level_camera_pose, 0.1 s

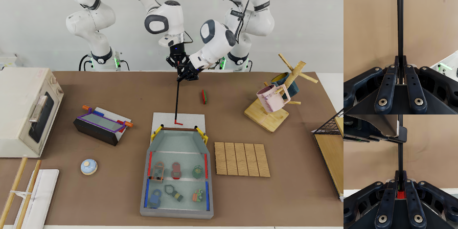R 53 832 880, 13 96 -23, -99 15 8, 9. L 51 824 808, -58 81 10, -80 -59 7, 8. Camera 886, 1 82 58, 100 -1 0
R513708470513596477401515508009 L513706452442581510420441507008

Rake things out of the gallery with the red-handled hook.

R513708470513596477401515508000 L513706452442581510420441507000
